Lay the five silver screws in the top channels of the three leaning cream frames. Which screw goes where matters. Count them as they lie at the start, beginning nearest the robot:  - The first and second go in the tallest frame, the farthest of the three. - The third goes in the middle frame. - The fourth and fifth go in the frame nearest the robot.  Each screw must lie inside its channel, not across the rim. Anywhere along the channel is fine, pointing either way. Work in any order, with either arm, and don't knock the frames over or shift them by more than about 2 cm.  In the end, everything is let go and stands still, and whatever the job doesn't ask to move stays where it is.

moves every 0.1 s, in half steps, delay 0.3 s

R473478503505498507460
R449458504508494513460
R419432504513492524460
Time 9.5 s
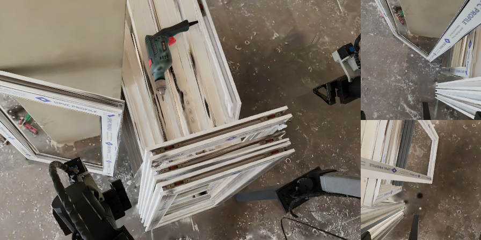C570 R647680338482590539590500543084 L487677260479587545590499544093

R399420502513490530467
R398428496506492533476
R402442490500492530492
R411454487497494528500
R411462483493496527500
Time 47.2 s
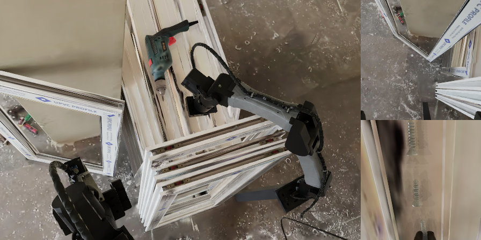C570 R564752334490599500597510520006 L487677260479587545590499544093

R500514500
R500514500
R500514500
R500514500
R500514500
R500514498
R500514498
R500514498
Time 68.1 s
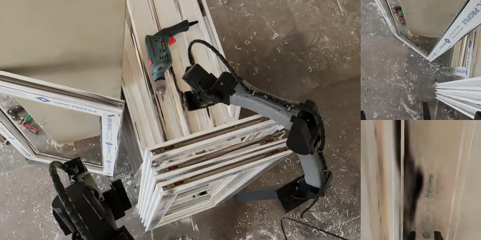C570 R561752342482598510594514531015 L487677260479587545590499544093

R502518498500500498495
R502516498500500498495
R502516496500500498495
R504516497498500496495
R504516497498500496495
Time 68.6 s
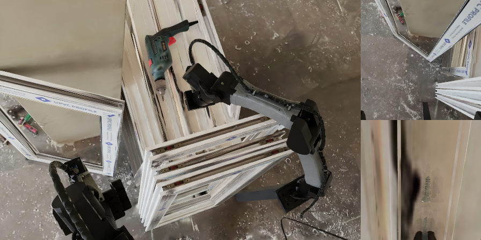C570 R561752342482598511594514531006 L487677260479587545590499544093

R506516497498500496507
R506516497
R504516497
R505516495
R505516495
R504516497
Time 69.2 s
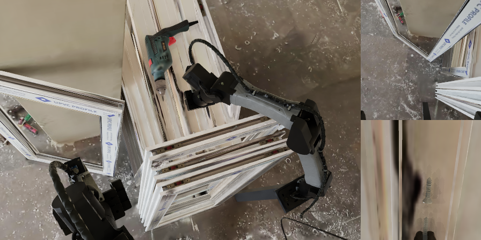C570 R561752342482598511594514531006 L487677260479587545590499544093

R506516497
R506516497
R504516497
R505516495
R505516495
R504516497
R506516497
R502480504504500502500
R497444512507502507500
R495422511520500500500
R495402511535498494500
R493364507550498490500
R492332497558496489500
R492352497547498496500
R501340494538494503500
R509334489530492506500
R511316479527484509500
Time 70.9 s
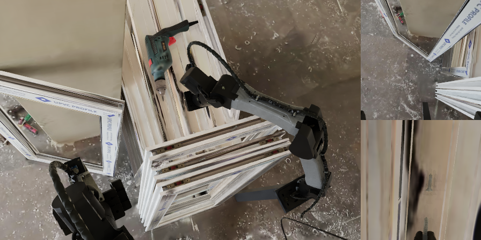C570 R558738341487595530593501536006 L487677260479587545590499544093

R508344485523486511500
R506338470521478513500
R509340459521472513500
R512330447520466515500
R514358453517472512500
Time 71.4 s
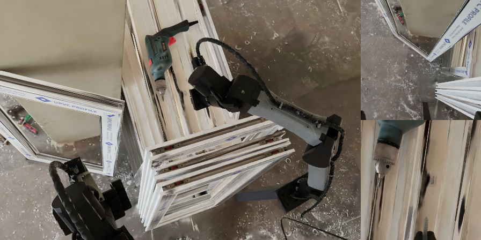C570 R558716339480590539591502541006 L487677260479587545590499544093

R517352444516466514500
R522354434516460514500
R531356413517450510500
R524378430513460510500
R529378425515456512500
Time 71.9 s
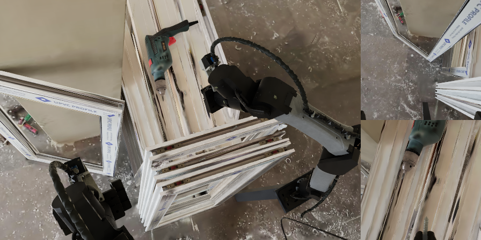C570 R560696331469585541582503556006 L487677260479587545590499544093

R534396421513452508500
R542408404512444501500
R545418397512438499500
R546432399511438495500
R546452405511438493500
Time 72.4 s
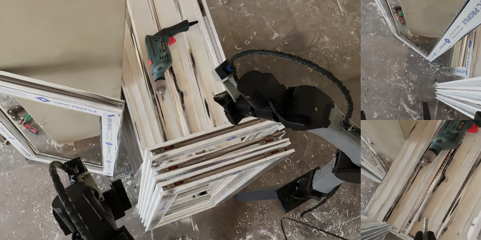C570 R564678318455582536564502576006 L487677260479587545590499544093

R545470409509438489500
R544484415508438487500
R546494417508438485500
R546506423506438483500
R545512425506438483500
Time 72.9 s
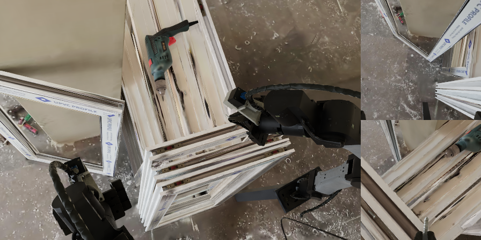C570 R570673301451584521531495595006 L487677260479587545590499544093

R545518429506440483500
R545522431504440482500
R544526437502440480500
R543526443502442482500
R536514456501456488500
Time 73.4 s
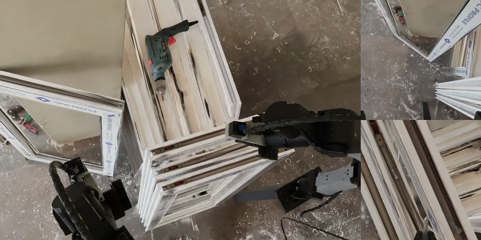C570 R576680290459591508500492600006 L487677260479587545590499544093

R535512458499460490500
R533504464499464492500
R533508464499464492500
R530504467499470494500
R523504473497478496500
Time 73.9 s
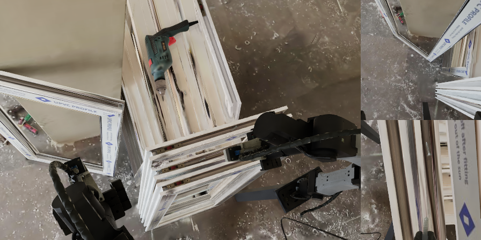C570 R581687284470595498475494597006 L487677260479587545590499544093

R517500480496484498500
R512500481496488498500
R510502483497490496500
R510508485497492494500
R508510485497492494500
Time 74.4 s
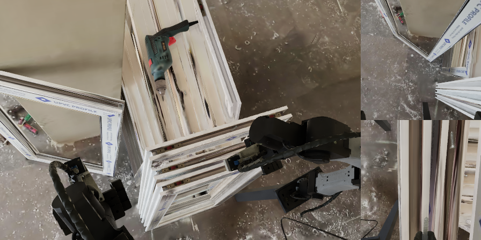C570 R583690282475597495465496594006 L487677260479587545590499544093

R508508487497494496500
R508502485496494498500
R508498485496494498500
R508496487498494500500
R508496487498494500500
